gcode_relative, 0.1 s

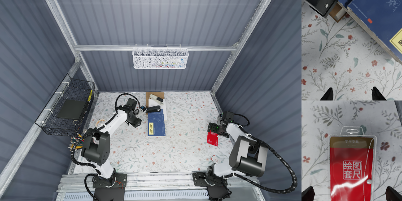R 295 -426 56, 31 -12 -94, -37 -93 0, 92. L 352 153 107, 23 -25 -94, -72 -69 1, 51. Camera -98 55 913, 63 -1 -78, -1 -100 0

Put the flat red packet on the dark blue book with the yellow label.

T1 G91 G1 X0.0 Y-1.0 Z-6.3 A0.0 B0.1 C-0.2 S92.8
T2 G91 G1 X-0.2 Y0.3 Z0.2 A0.0 B0.0 C-0.1 S52.2
